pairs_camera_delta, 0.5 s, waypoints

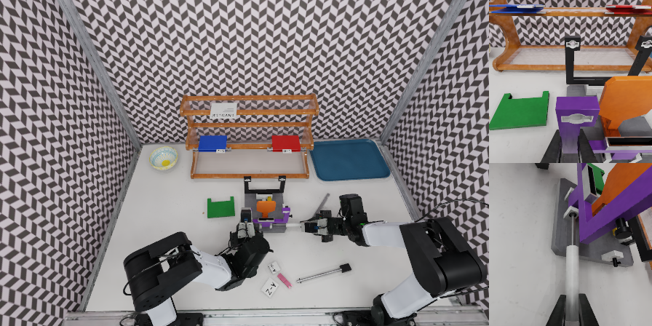R 211 218 900, -75 12 65, -1 -99 17, 14. L 7 189 857, 1 -58 81, 100 -2 -2, 16. Camera 875, -2 -63 -77

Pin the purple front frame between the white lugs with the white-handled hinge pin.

R: position x=-10 y=-1 z=+0 rotation rx=+0.1 ry=-0.3 rz=+0.3 grip=-14 | L: position x=+0 y=-1 z=-1 rotation rx=+0.1 ry=+0.0 rz=+0.0 grip=-16
